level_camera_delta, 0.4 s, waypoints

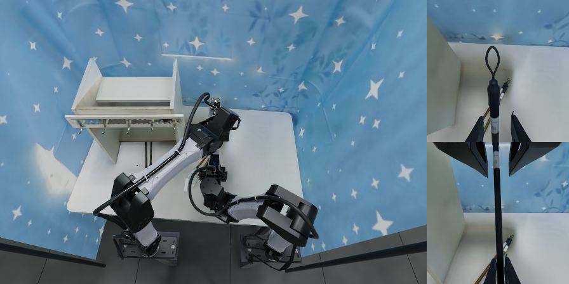R 18 776 420, 4 8 100, 100 1 -4, 7. L 21 691 503, 4 66 75, 100 -3 -4, 27. Camera 947, 2 85 53, 100 -2 0

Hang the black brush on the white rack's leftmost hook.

R500500500500500500493 L498501502500500500473
